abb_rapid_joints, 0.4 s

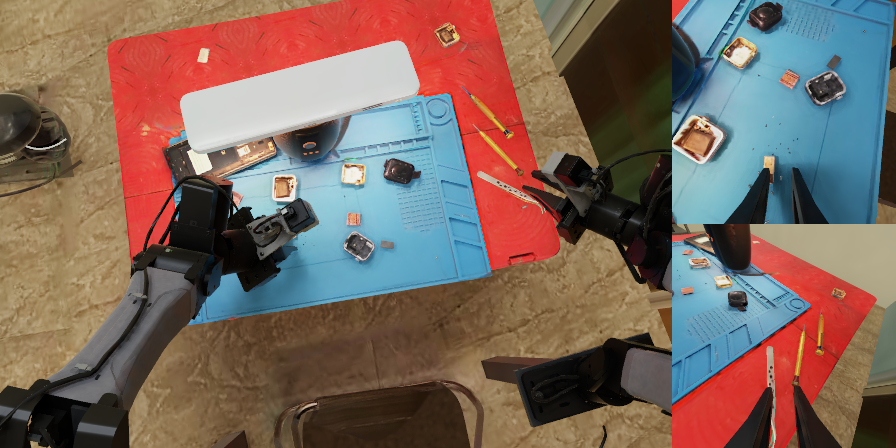R joints -27 78 20 7 -48 -54, 291 -312 46, 71 48 -52, 62 -77 14, 22. L joints -26 104 56 -16 31 45, 307 68 20, 9 -61 -79, -98 -19 3, 22. Camera 140 37 817, 22 -6 -97, -27 -96 0
T_ROB_R: MoveAbsJ [-27.3,78.4,19.8,7.0,-48.0,-53.9], vmax, fine, tool0;
T_ROB_R: g_MoveTo 22.3;
T_ROB_L: MoveAbsJ [-26.3,104.2,55.6,-15.9,30.8,45.0], vmax, fine, tool0;
T_ROB_L: g_MoveTo 22.3;

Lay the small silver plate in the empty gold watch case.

T_ROB_R: g_MoveTo 22.2;
T_ROB_L: MoveAbsJ [-26.7,106.3,55.8,-12.7,28.8,43.0], vmax, fine, tool0;
T_ROB_L: g_MoveTo 23.5;
